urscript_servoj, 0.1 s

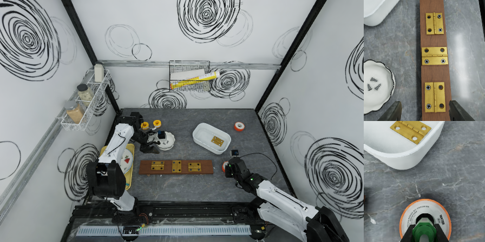R joints 31 53 19 -17 21 23, 241 -227 62, 69 1 -72, 2 -100 0, 21. L joints -3 93 84 -80 37 87, 280 187 196, -2 -61 -79, -100 0 2, 53. Camera -122 74 900, 64 -2 -77, 0 -100 2
servoj([0.5482, 0.9201, 0.3277, -0.2916, 0.3671, 0.4072]) # right
rq_move(196) # right
servoj([-0.0576, 1.6240, 1.4655, -1.4017, 0.6536, 1.5147]) # left
rq_move(105) # left

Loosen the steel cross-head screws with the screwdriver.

servoj([0.5466, 0.8546, 0.4894, -0.5021, 0.3661, 0.4052]) # right
rq_move(255) # right
servoj([-0.0576, 1.6240, 1.4658, -1.3997, 0.6536, 1.5147]) # left
rq_move(101) # left
